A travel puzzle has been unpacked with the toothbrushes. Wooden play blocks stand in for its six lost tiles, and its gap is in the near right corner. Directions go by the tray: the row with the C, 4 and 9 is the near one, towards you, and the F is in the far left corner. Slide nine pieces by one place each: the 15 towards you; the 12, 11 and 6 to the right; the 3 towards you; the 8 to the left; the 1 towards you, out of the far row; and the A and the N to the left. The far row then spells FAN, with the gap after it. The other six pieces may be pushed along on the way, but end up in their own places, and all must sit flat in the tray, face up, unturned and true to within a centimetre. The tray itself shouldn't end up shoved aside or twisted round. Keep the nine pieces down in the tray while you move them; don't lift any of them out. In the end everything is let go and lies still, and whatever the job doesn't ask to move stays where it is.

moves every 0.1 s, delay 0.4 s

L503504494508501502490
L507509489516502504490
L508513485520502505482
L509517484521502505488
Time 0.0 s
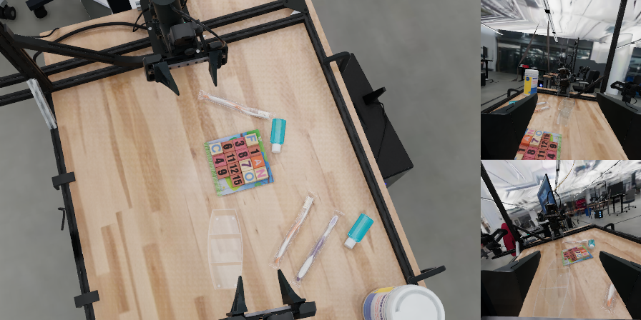C573 R510743264482501598595528517080 L479730359534484407406485468080

L509519484520502505482
L510521484520502506488
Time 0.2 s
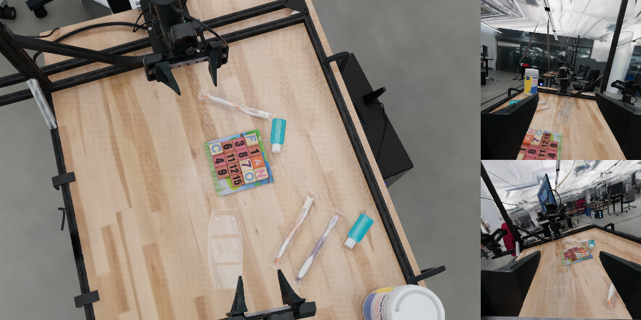C573 R510743264482501598595528517080 L479730358534489407406486468074

L509524483521502506483
L510526484521502505489
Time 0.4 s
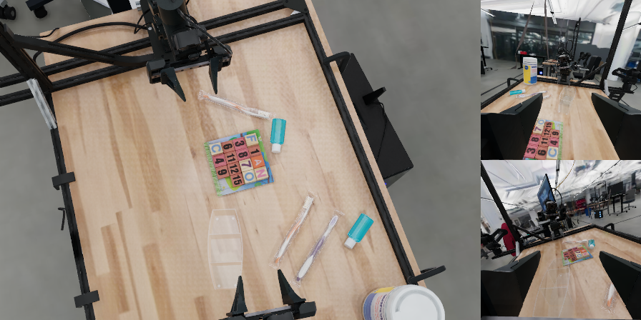C573 R510743264482501598595528517080 L481733355532504405406487467063

L510526484520503505483
L510526484520502505488
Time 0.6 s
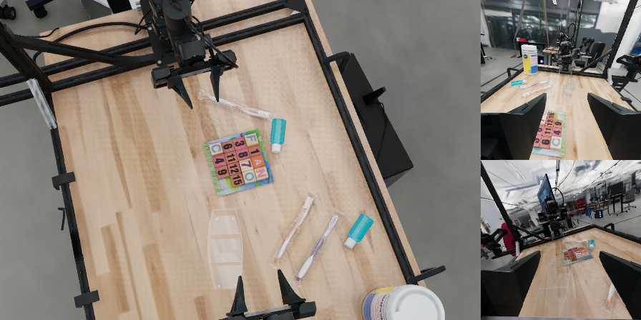C573 R510743264482501598595528517080 L483738352530519407406488467052

L510528484521502505482
L509529484521502505488
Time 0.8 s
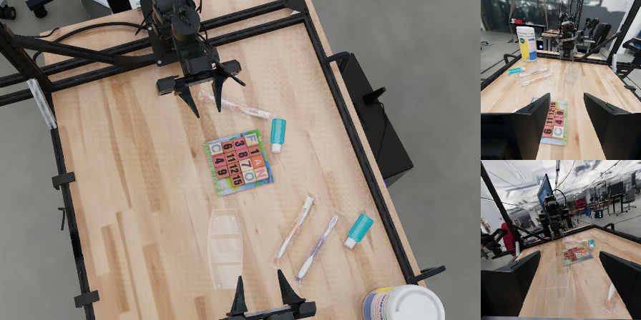C573 R510743264482501598595528517080 L485743349528535411406489466042

L509529484520502505485
L509528485520502505491
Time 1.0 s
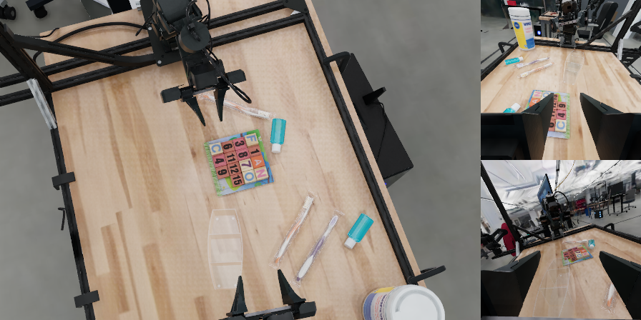C573 R510743264482501598595528517080 L486748346525548416406491467032

L509527486520502505488
L508527487521502505493
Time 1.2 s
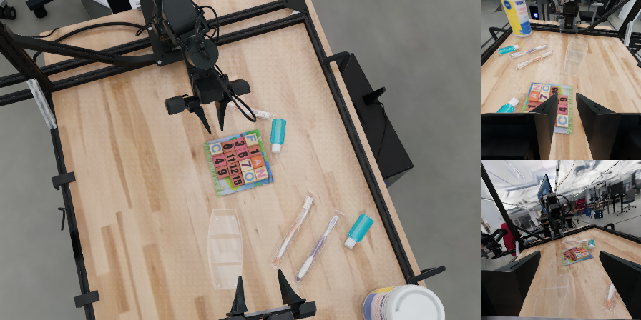C573 R510743264482501598595528517080 L488753343522560423406492468021

L508526489521502505500
L507524490520502505500
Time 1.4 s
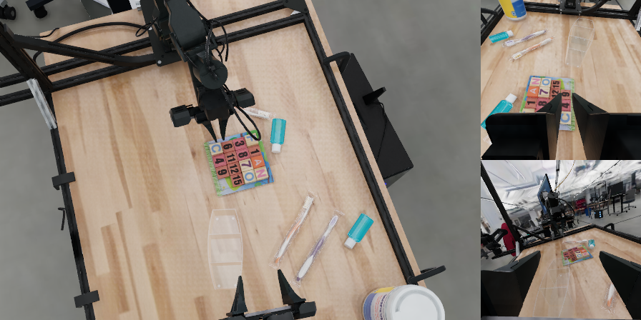C573 R510743264482501598595528517080 L490759340518571432405494468010

L504515494512501503500
L503512495511501503500
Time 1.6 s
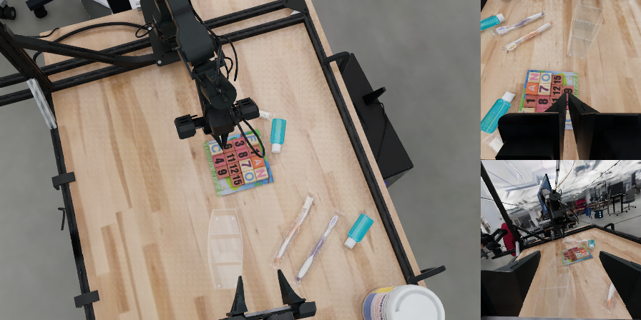C573 R510743264482501598595528517080 L491764337515581443405495469001

L503514496513501504500
L503512496513501503500
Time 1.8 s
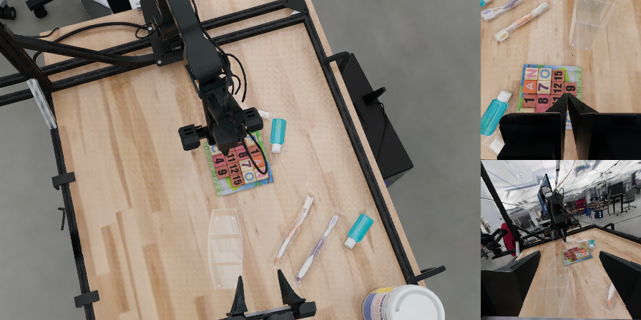C573 R510743264482501598595528517080 L493769335511589455405496470000

L502511497512501502500
L502509497511501502500
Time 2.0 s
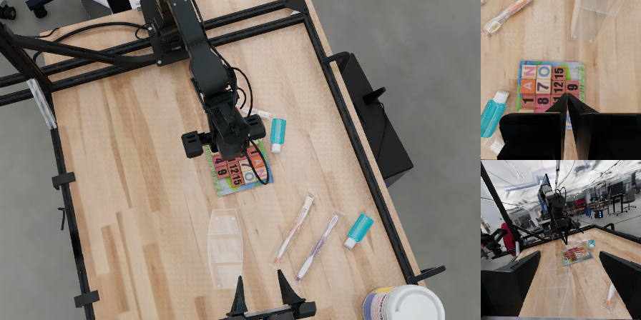C573 R510743264482501598595528517080 L493772334508592462405497470000

L501508498510501503500
L502506499508501502500
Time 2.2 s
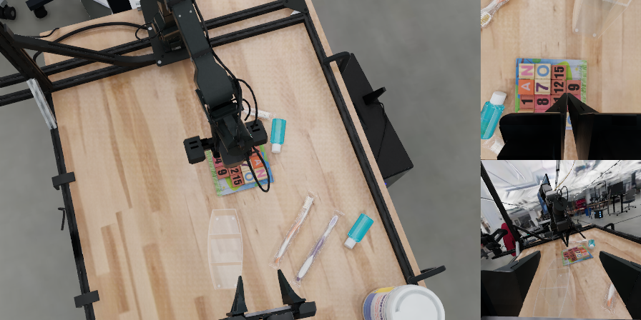C573 R510743264482501598595528517080 L494775333506596471404497471000

L501504499506501501500
L501504500507501502500
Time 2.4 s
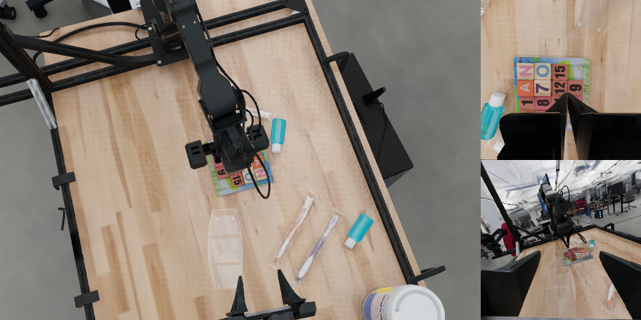C573 R510743264482501598595528517080 L494777332504598478404498471000

L500506500509501503500
L500506500511501503500
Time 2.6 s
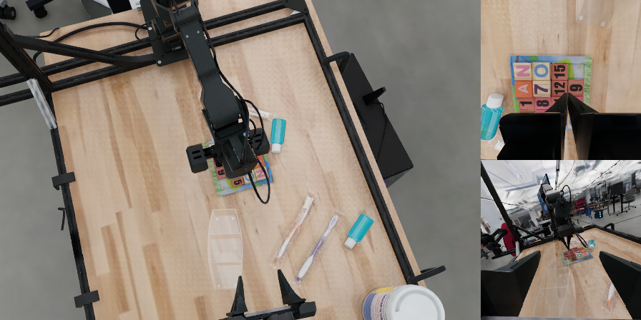C573 R510743264482501598595528517080 L495778332502599485404498472000

L500505500510501502500
L500502501506500501500
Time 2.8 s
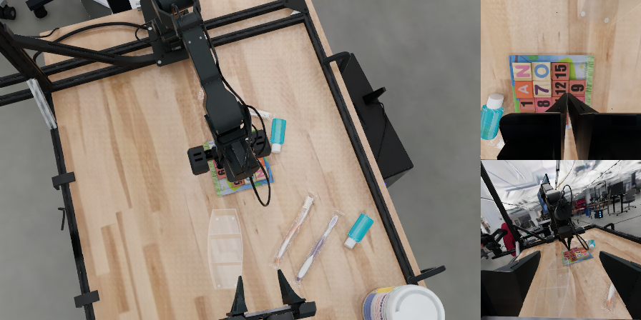C573 R510743264482501598595528517080 L495779332501599489404498472000

L500501501
hold
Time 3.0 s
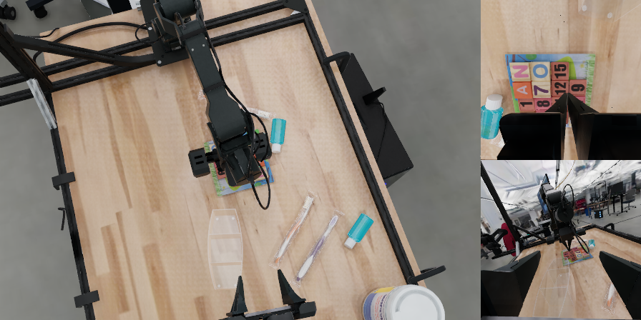C573 R510743264482501598595528517080 L495780331499600495404498473000

hold
hold
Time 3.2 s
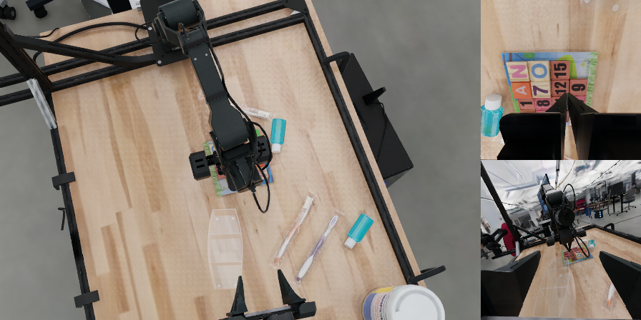C573 R510743264482501598595528517080 L495781331498600502404498473000

L506504493
L511506488
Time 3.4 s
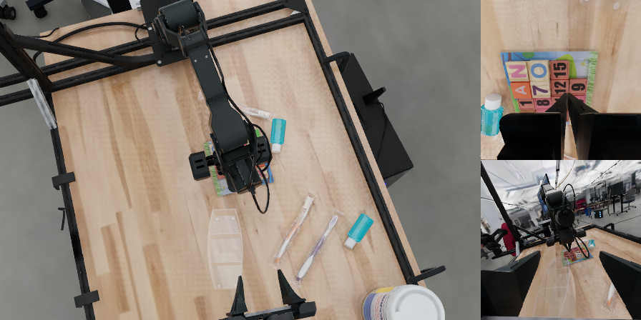C573 R510743264482501598595528517080 L495781332498600503404498474000

L512507489
L508507492
L506508494
L505507495
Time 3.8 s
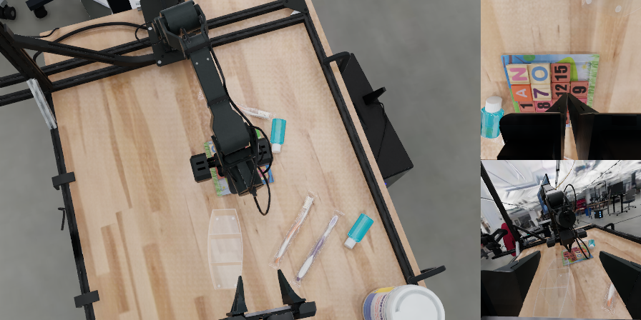C573 R510743264482501598595528517080 L496782330498600503404498473000

L503503497
L501504499
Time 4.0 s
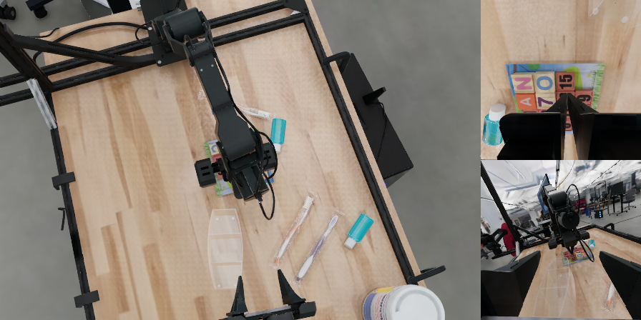C573 R510743264482501598595528517080 L498783328498600503404499473000

L500505500
L499506501
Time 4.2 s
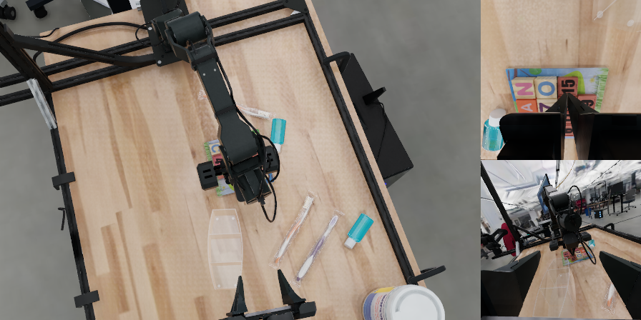C573 R510743264482501598595528517080 L499785327498600503404498473000

L500505501
L500505501
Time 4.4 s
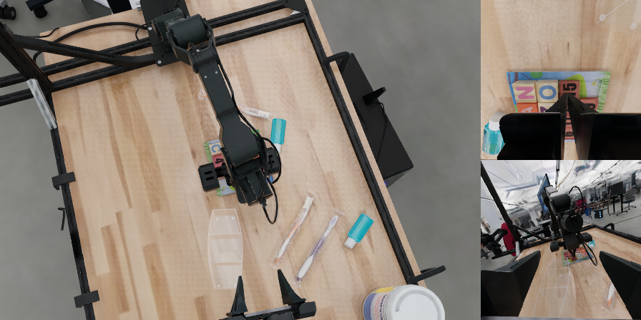C573 R510743264482501598595528517080 L500785326498600503404498473000

L499505500
L499503500
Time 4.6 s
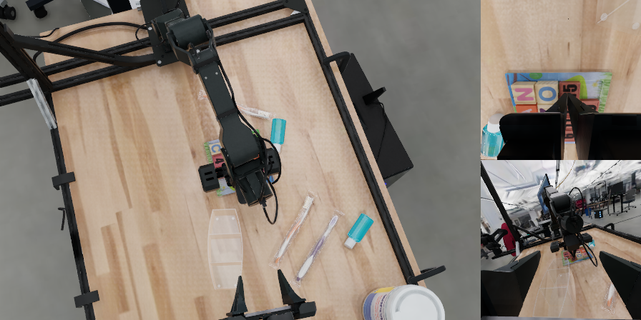C573 R510743264482501598595528517080 L500786326498600503404498473000

L500503501
L500503501
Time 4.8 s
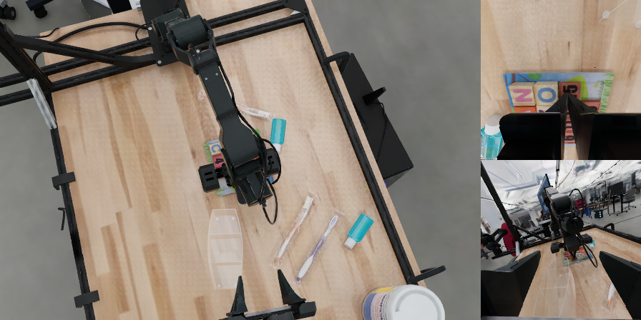C573 R510743264482501598595528517080 L500787326498600503404498473000

L500503501
L499502501
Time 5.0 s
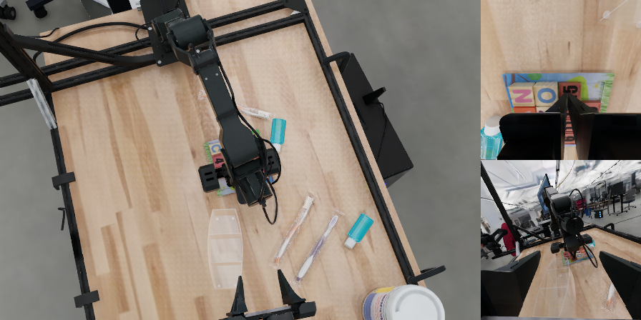C573 R510743264482501598595528517080 L500787326498600502404499473000

L500503501
L500502501
L500502501
L500503501
L498503502
L497503503
L496503502
L494503501
L492503500
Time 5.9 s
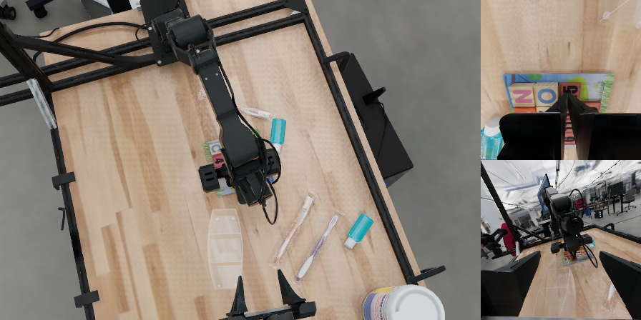C573 R510743264482501598595528517080 L500787326498600502404499473000

L491503500
L491503499
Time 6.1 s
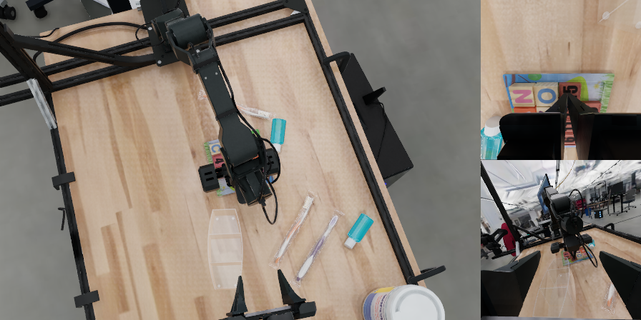C573 R510743264482501598595528517080 L500787326499600501404499473000

L491503499
L491503499
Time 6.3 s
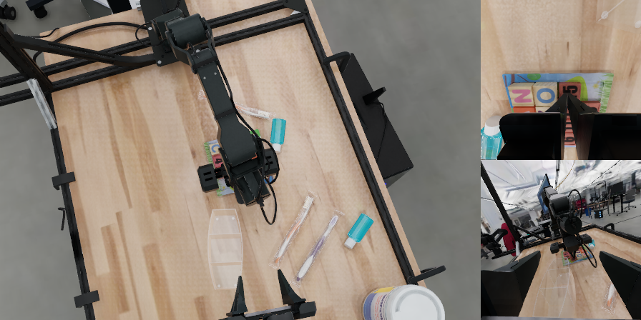C573 R510743264482501598595528517080 L499787326499600502404500473000

L492503499
L491503500
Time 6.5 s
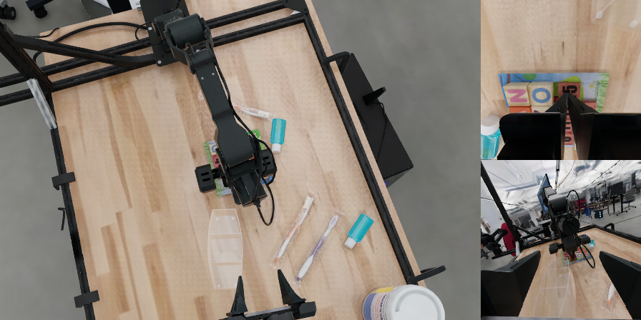C573 R510743264482501598595528517080 L498787326499600502404500473000

L491503500
L493503500
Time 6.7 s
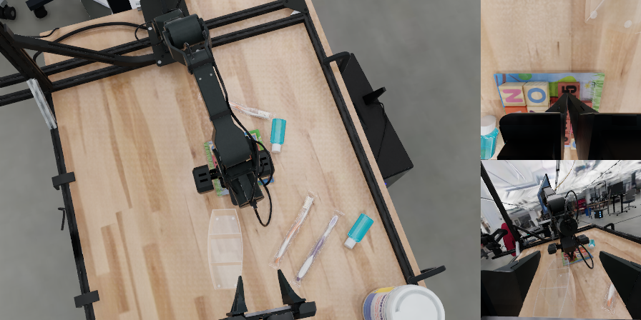C573 R510743264482501598595528517080 L496787325499600502404500473000

L494503500
L494503500
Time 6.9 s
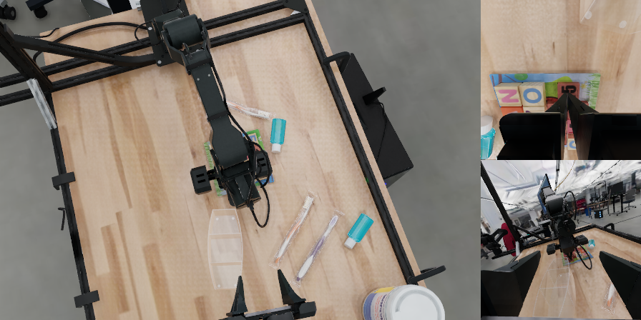C573 R510743264482501598595528517080 L495787325499600502404500473000

L494503501
L493503500
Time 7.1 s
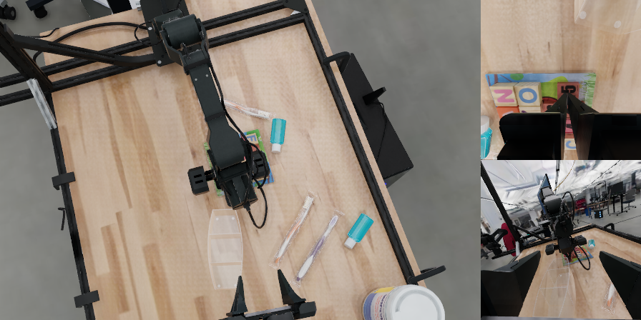C573 R510743264482501598595528517080 L494787324499600502404500473000

L493503500
L494503501
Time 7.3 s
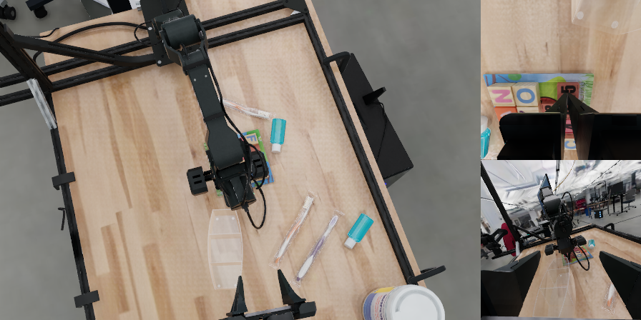C573 R510743264482501598595528517080 L493787324499600502404500473000

L497503502
L498503501
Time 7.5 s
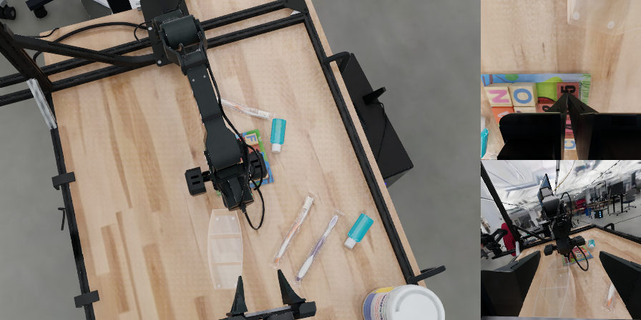C573 R510743264482501598595528517080 L492787324499600502404500473000

L498503502
L498502501
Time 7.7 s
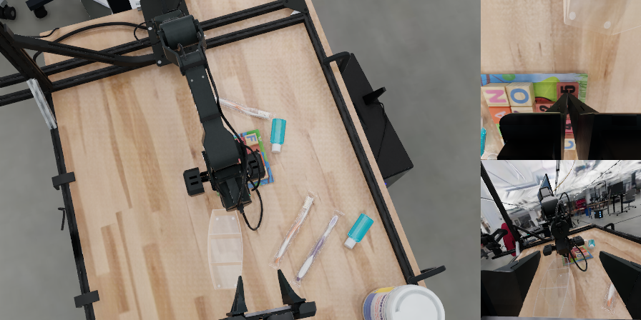C573 R510743264482501598595528517080 L491787324499600502404500473000

L498503501
L498503501
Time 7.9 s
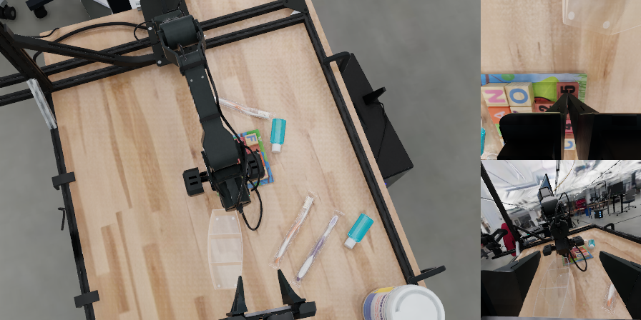C573 R510743264482501598595528517080 L491787324499600502404500473000

L498503502
L498503502
L498494501
L498486501
L499488512
L500494524
L500500533
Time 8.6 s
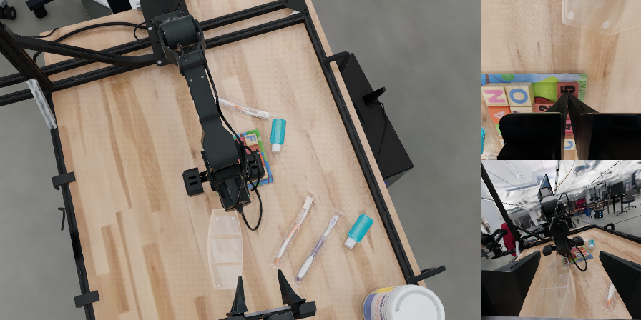C573 R510743264482501598595528517080 L491787324499600502404500473000

L500500536
L500500528
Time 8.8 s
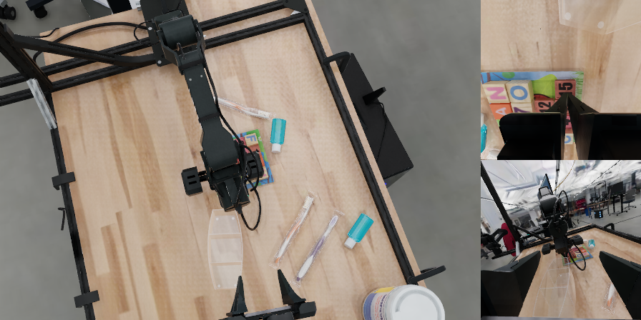C573 R510743264482501598595528517080 L490785325498600503404499474000

L500500528
L500500532
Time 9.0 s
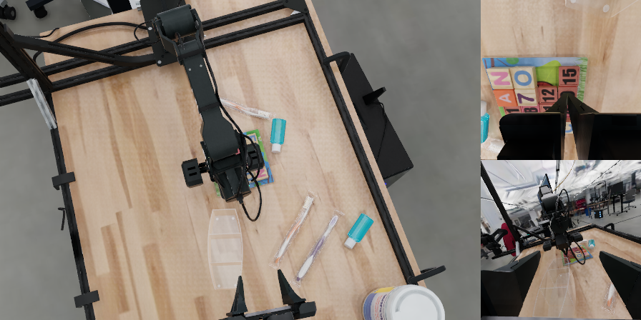C573 R510743264482501598595528517080 L491784330498600503404499473000

L500500527
L501501524
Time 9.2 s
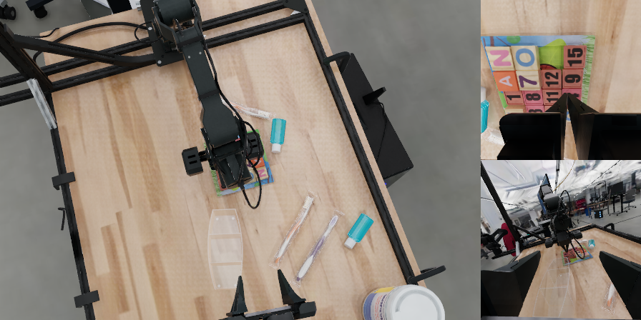C573 R510743264482501598595528517080 L491783337498600503404499473000

L500502526
L500510518
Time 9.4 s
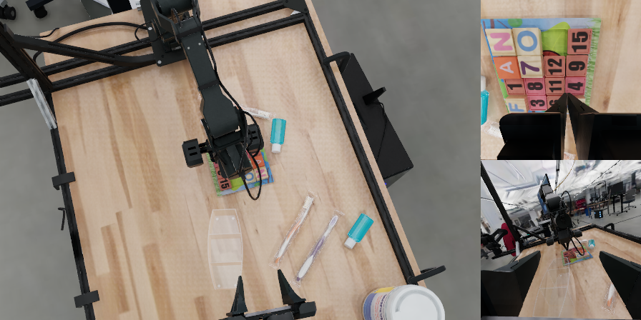C573 R510743264482501598595528517080 L491783342498600503404499473000

L499516506
L500511498
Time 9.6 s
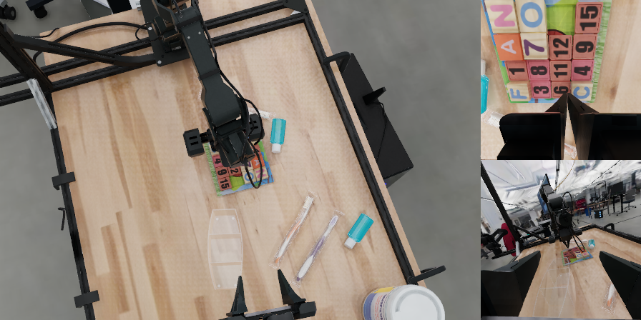C573 R510743264482501598595528517080 L491783348498600503404499473000

L500505497
L503501492
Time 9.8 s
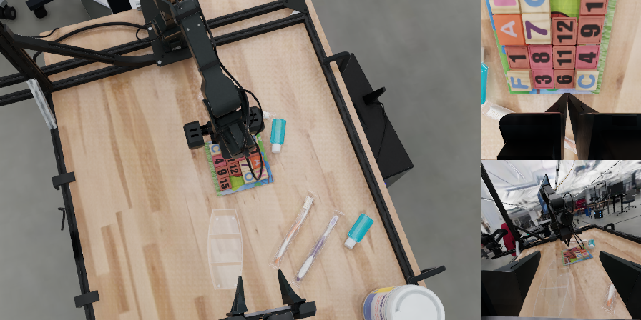C573 R510743264482501598595528517080 L491784352498600503404499473000

L504500489
L503499490
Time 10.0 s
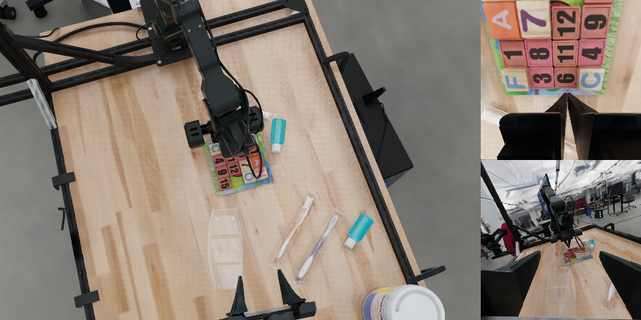C573 R510743264482501598595528517080 L491787353498600502404499474000

L502500492
L502500492
